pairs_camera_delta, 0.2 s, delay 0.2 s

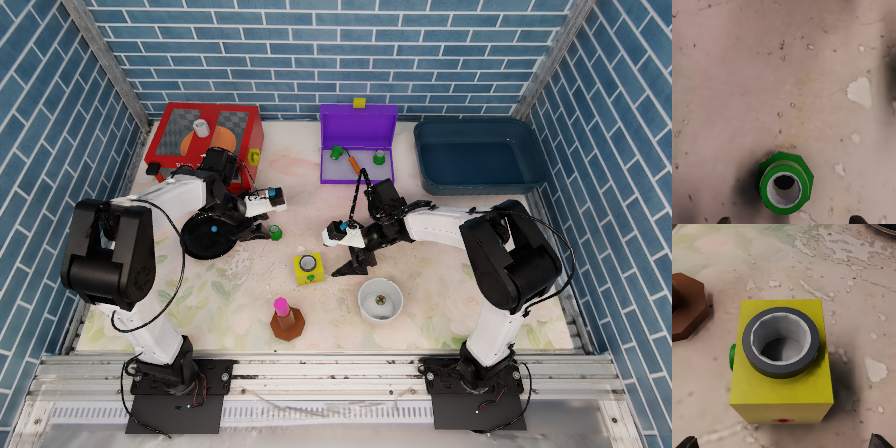R -7 79 849, -81 45 37, -23 -84 50, 75. L -175 6 899, 51 35 79, 20 84 -50, 52. Camera 833, 1 -51 -86

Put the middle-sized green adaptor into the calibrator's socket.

R: grip=+1 | L: position x=+10 y=+6 z=+18 rotation rx=-0.2 ry=-0.9 rz=-1.1 grip=+1
